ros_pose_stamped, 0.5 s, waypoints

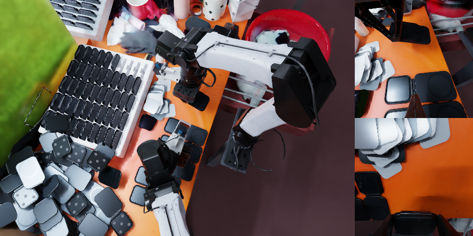R 217 -284 82, -2 4 -100, -8 -100 -3, 59. L 194 -147 63, -3 -83 -55, -99 9 -8, 0. Camera 146 7 770, 11 -28 -96, -93 -36 0
right_pose: {position: {x: 0.2170, y: -0.2838, z: 0.0822}, orientation: {x: -0.999, y: 0.042, z: 0.010, w: 0.017}}
right_gripper: {position: 0.0585}
left_pose: {position: {x: 0.1944, y: -0.1475, z: 0.0628}, orientation: {x: 0.581, y: -0.662, z: 0.343, w: 0.326}}
left_gripper: {position: 0.0000}

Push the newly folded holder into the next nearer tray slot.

right_pose: {position: {x: 0.3369, y: -0.3136, z: 0.1690}, orientation: {x: -0.956, y: -0.033, z: -0.291, w: 0.014}}
right_gripper: {position: 0.0473}
left_pose: {position: {x: 0.1989, y: -0.1407, z: 0.0298}, orientation: {x: 0.621, y: -0.640, z: 0.309, w: 0.330}}
